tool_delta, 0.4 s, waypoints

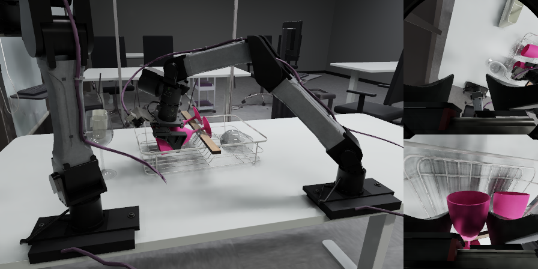R -93 339 856, -24 96 16, -36 -24 90, 76. L -430 76 704, -29 86 42, 83 1 55, 87. Camera 401, 0 34 94, 100 0 0

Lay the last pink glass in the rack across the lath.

R495499512501500501496 L500500500500500500501
